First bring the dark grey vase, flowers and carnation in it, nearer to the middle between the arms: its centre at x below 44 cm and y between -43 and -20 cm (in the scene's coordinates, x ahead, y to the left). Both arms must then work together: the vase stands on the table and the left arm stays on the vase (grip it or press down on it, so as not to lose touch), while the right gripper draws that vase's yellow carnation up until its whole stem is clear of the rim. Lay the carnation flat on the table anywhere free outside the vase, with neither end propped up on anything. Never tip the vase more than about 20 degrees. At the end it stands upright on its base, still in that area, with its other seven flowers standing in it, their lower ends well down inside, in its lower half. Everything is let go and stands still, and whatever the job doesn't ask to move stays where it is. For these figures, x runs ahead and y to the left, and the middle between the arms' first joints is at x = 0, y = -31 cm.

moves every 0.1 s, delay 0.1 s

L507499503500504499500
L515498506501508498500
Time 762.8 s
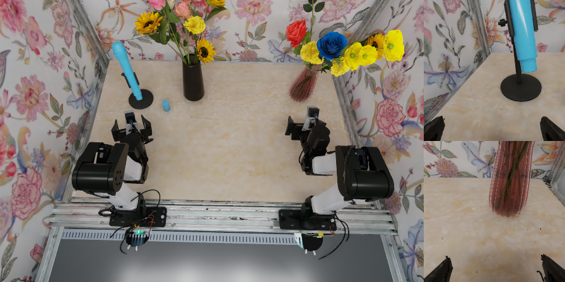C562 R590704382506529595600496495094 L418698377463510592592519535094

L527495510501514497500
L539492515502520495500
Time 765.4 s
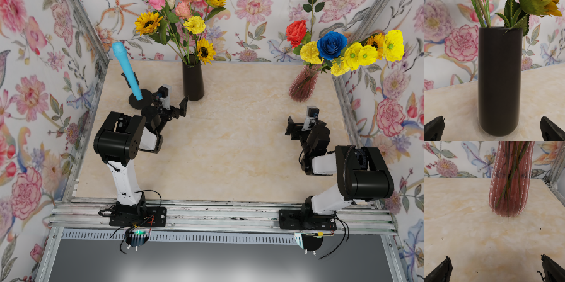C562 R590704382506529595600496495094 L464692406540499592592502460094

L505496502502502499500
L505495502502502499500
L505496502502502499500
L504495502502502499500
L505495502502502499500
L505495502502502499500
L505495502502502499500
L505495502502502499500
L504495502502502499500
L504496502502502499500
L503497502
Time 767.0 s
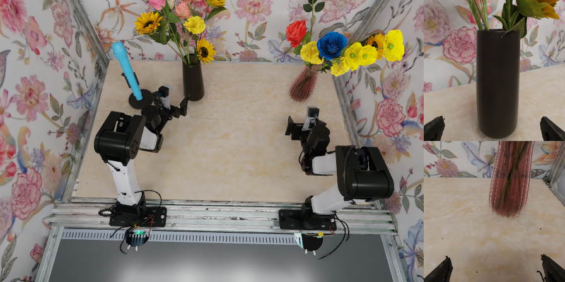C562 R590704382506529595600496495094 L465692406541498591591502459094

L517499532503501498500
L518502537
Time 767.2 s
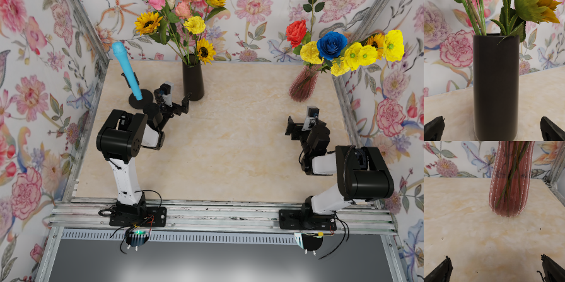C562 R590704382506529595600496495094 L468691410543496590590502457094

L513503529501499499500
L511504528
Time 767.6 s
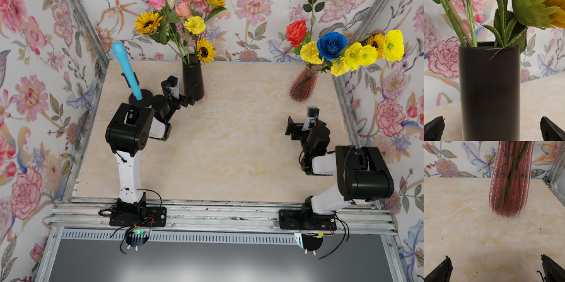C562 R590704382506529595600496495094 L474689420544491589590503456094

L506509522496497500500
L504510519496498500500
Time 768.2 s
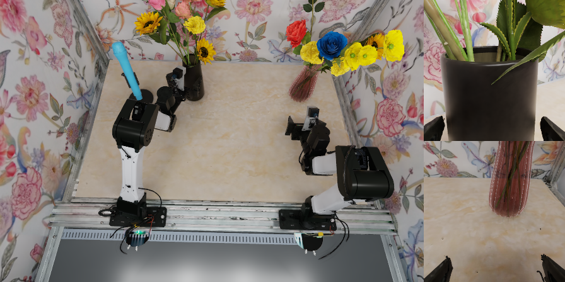C562 R590704382506529595600496495094 L478689428544491590590502456094

L502509510497498500500
L502508511497498500500
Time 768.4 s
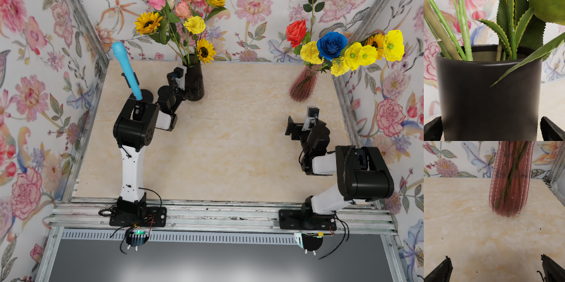C562 R590704382506529595600496495094 L478690429544491590590502456094

L502508511497498500500
L502508511497498500500
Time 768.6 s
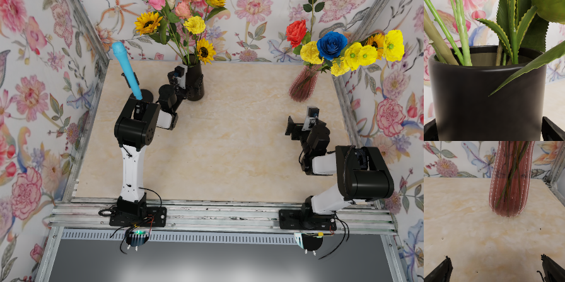C562 R590704382506529595600496495094 L479689431543491590590502457094

L501509509497498500500
L500509507497499500500
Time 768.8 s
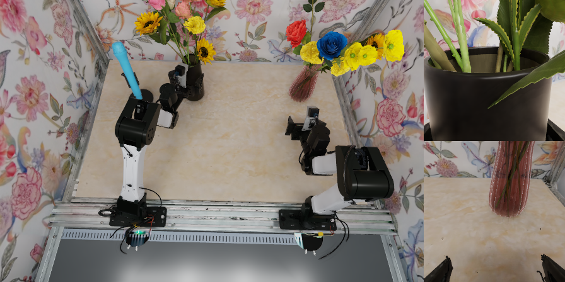C562 R590704382506529595600496495094 L479689432543491590590502457094

L499509504497499500500
L499508503497499500460
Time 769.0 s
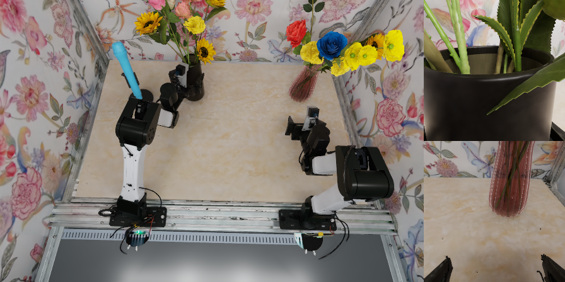C562 R590704382506529595600496495094 L480690432543492590590502457094

L499507503497498500460
L498507503497498500460
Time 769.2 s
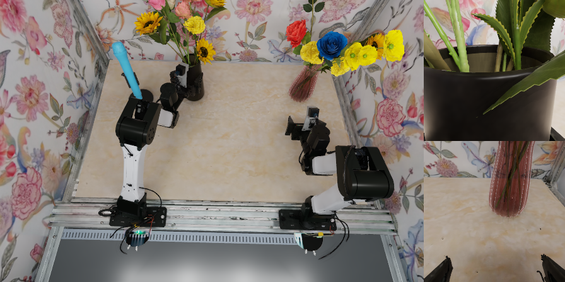C562 R590704382506529595600496495094 L480690432543492590590502457083

L498507503497498500460
L498507503497498500460
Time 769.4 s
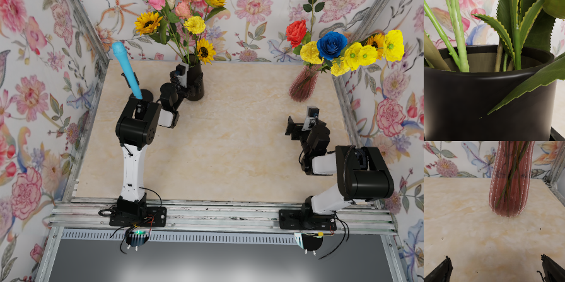C562 R590704382506529595600496495094 L480690432543492590590502457083

L498507503
L498507503
L498507503
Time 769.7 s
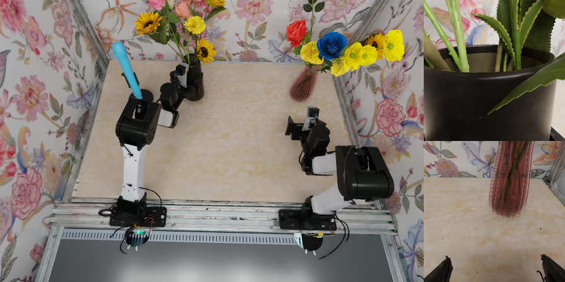C562 R590704382506529595600496495094 L480690432543492590590502457083

L498507503
L498507502
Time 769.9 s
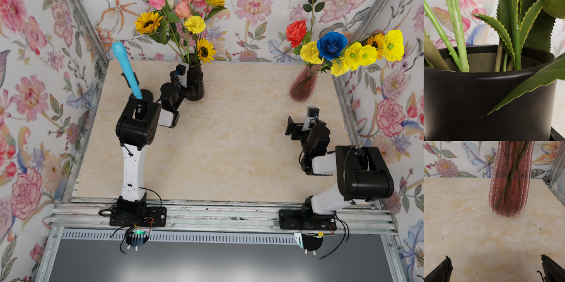C562 R590704382506529595600496495094 L480690433543492590590502457083

L498507502
L499507501
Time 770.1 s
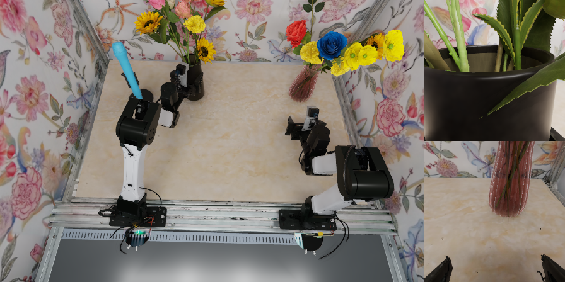C562 R590704382506529595600496495094 L480690433542492590591502458083

L498507501
L499507501
L499507501
L498507501
L498507501
L498507501
L499507501
L499507501
L499507501
L499507501
L498507501
L499507501
L499499500499500500490
L500491500
L501486497499500501490
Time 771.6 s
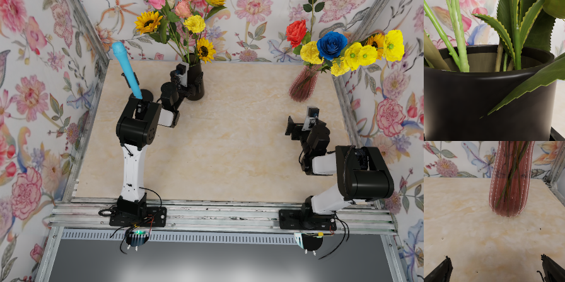C562 R590704382506529595600496495094 L480690433542492590591502458083

L502482493499499502490
L506479484499498504490
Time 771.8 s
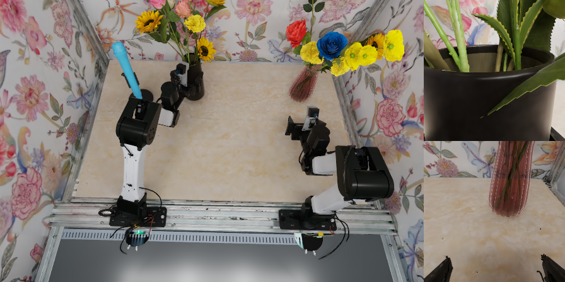C562 R590704382506529595600496495094 L480690433542493591591501458083

L510475476499497505490
L516475466500497505490
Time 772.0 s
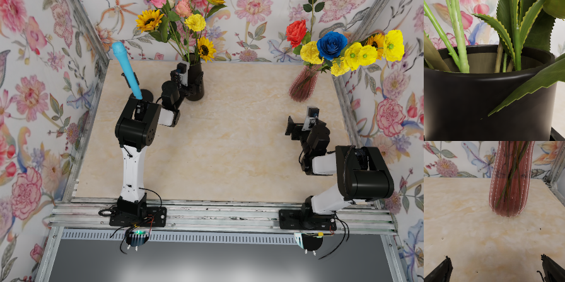C562 R590704382506529595600496495094 L480690432540497592592501460083

L521475460501497504490
R491492497501497501495 L525475455503497503490
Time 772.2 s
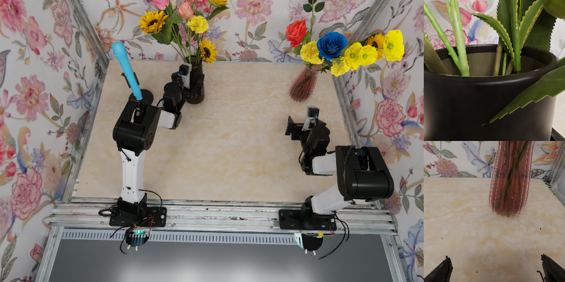C562 R590704382506529595600496495094 L481690428537501593593503463083

R482485493502494501495 L528475453505496502490
R469471488505489502488 L529475452506496501490
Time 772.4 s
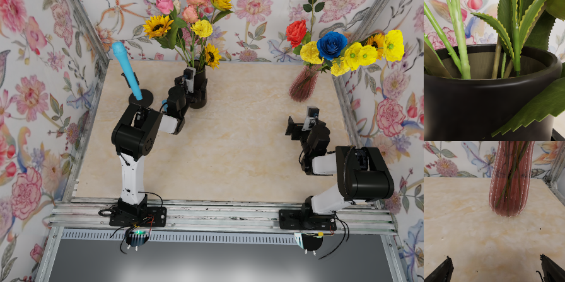C562 R589704382506529595600496495091 L485689422534504594594504466083

R456464484506485503491 L528475452507495500490
R449462481505483504487 L526475452507495499490
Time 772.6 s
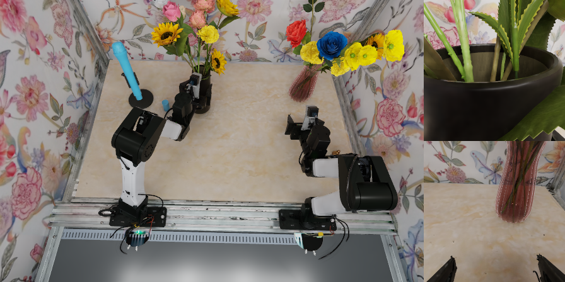C562 R585698381501524597600496500083 L490689415531505595595506468083

R447465479504482504491 L523475454507495499490
R448468478502482504486 L520475458506495498490
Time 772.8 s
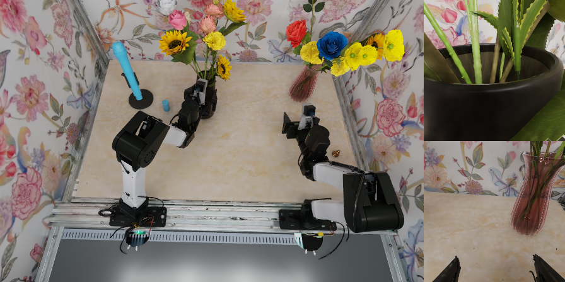C562 R576689378491518598599497510075 L494689408529505596595508471083

R449468480502482504490 L517475461506495498490
R448464481503482504486 L513477467507496497490
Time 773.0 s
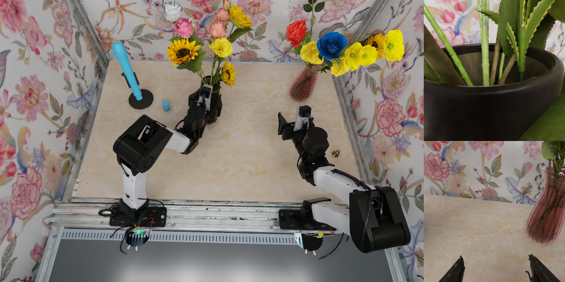C562 R568684374481515597598498519066 L498689401526505596596509474083

R448458483504482504491 L510479472507497496490
R448456483505482504487 L506482481508498495490
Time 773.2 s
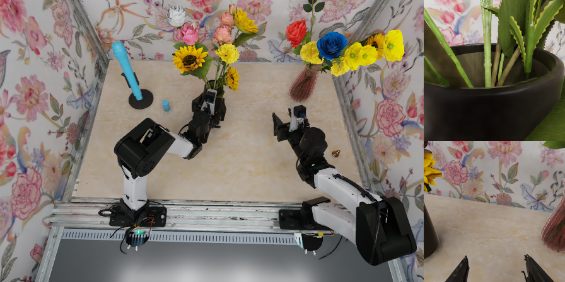C562 R559678372471512595596499529057 L500689397523505597597510476083

R449455484505483504491 L504486487508500494490
R450457485505484504488 L503489492508501493490
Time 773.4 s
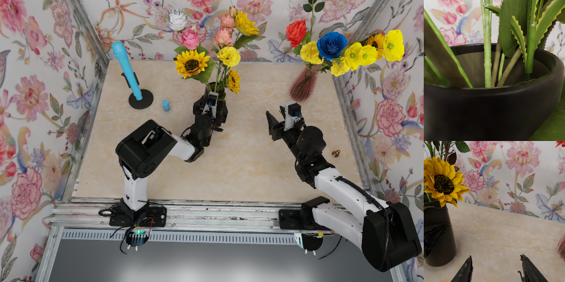C562 R551672369462509592592499538049 L501689395521504598597509479083

R451457486505484505492 L503492494509502492490
R454458488505486505489 L504495495508503493490
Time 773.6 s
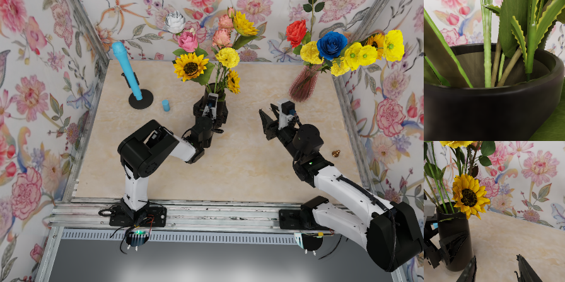C562 R542665367453505588588499547042 L501690394520502598598508480083

R455461490505486505493 L504498495507503494490
R462468492504489504493 L504499494505503496490
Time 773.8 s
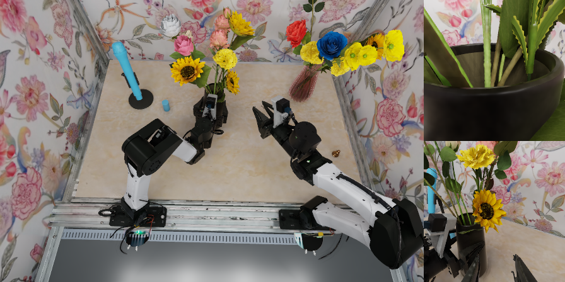C562 R535660365446502584584499554035 L501690395519498598598504481083

R469472494503491504500 L504500494504504498490
R481479497503495504500 L505500494503504500490
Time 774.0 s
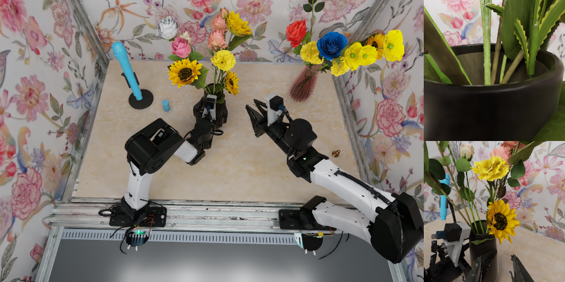C562 R529656364441500581581499559031 L501690395519496598598503481083

R490483498502497503500 L505500494502504500490
R496487499502498503500 L505500494502504500490
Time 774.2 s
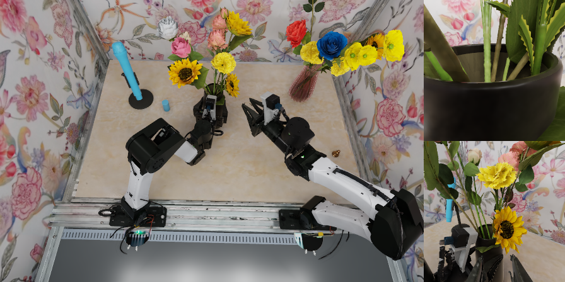C562 R526655364439500580580499561030 L501690395519495598598503481083

R497486499502499503500 L505500494502504500490
R497486499502499503500 L505500494502504500490
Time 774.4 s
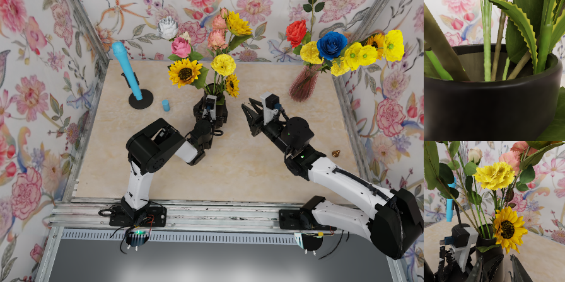C562 R526655364439500579579499561030 L501690395519495598598503482083

R497486499502499503500 L505500494501504500490
R497486499502499503500 L505500494501504500490
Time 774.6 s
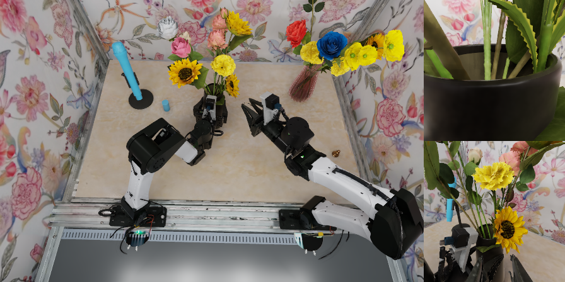C562 R526655364439500579579499561030 L501690395519494598598503482083

R497486499502499503500 L505500494501504500490
R497488499501499503500 L505500494501504500490
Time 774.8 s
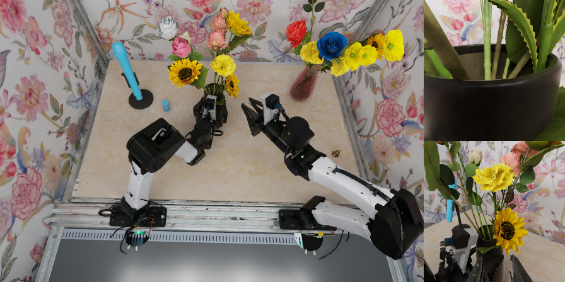C562 R526654364439499579579499561030 L501690395519494598598503482083

R498493499 L505500494501504500490
R499497500 L505500494501504500490
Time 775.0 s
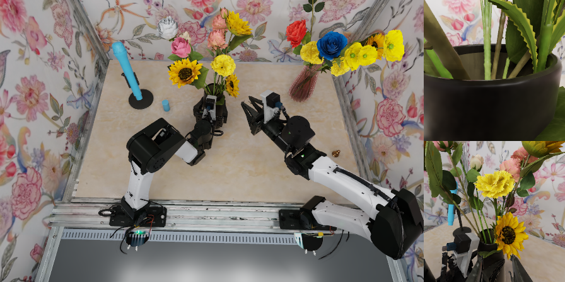C562 R525652364439497579579499561030 L501690395519494598598503482083

L505500494501504500490
L504500494501504500490
